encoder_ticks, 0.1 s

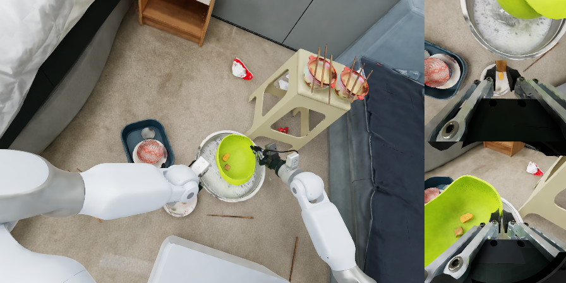R joints -31 70 -15 75 26 -36 -12, 627 23 227, 56 53 -64, 69 -73 0, 9. L joints -13 -27 88 -109 -99 24 -25, 403 210 193, 31 -23 -92, -41 -91 9, 23. Camera 194 302 1025, 43 -11 -90, 29 -92 26
1698,2846,1881,2902,2347,1644,1907,9,1904,1743,3045,802,920,2319,1768,23

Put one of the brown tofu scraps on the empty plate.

1698,2846,1881,2902,2347,1644,1907,0,1980,1716,3080,877,976,2235,1808,18
